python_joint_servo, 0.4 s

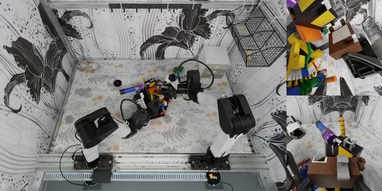R joints 14 103 54 18 -60 -27, 372 -62 158, 21 94 -26, 98 -21 0, 60. L joints -56 104 32 62 -19 -65, 300 -31 128, 80 -58 -16, -18 -49 85, 19. Camera -125 39 903, 52 1 -86, 0 -100 -1
right.servo_j([0.250, 1.806, 0.949, 0.310, -1.046, -0.477])
right.gripper.move(0.060)
left.servo_j([-0.974, 1.822, 0.562, 1.079, -0.328, -1.142])
left.gripper.move(0.019)

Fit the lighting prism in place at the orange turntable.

right.servo_j([0.249, 1.806, 0.952, 0.314, -1.023, -0.467])
right.gripper.move(0.019)
left.gripper.move(0.020)
